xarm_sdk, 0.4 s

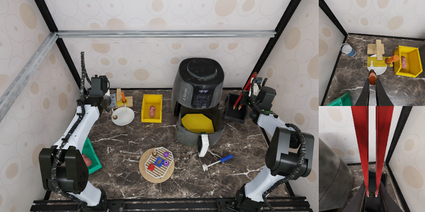R 511 -424 214, 93 -10 -34, -11 -99 0, 26. L 445 295 235, 70 7 -71, 9 -100 0, 14. Camera -121 58 884, 63 -2 -78, -2 -100 1
right.set_servo_cartesian([511.4, -423.7, 213.9, 179.8, -70.0, -5.9])
right.set_gripper_position(237)
left.set_servo_cartesian([444.5, 295.2, 235.4, -179.7, -44.4, 5.1])
left.set_gripper_position(130)

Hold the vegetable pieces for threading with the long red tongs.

right.set_servo_cartesian([509.0, -422.8, 225.5, 177.5, -72.0, -3.4])
right.set_gripper_position(348)
left.set_servo_cartesian([469.8, 298.8, 232.0, -180.3, -43.9, 5.5])
left.set_gripper_position(0)
